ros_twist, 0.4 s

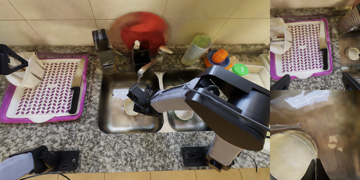R 235 -62 65, 24 9 -97, -25 -96 -15, 4. L 265 335 438, 49 -9 -87, -8 -100 6, 92. Camera 51 -11 710, 42 -2 -91, -3 -100 1

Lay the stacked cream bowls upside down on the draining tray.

right_twist: {linear: {x: -0.009, y: 0.016, z: 0.123}, angular: {x: 0.44, y: -0.08, z: 0.05}}
right_gripper: {position: 0.000}
left_twist: {linear: {x: -0.035, y: -0.126, z: -0.020}, angular: {x: -0.34, y: -0.39, z: -0.51}}
left_gripper: {position: 0.092}
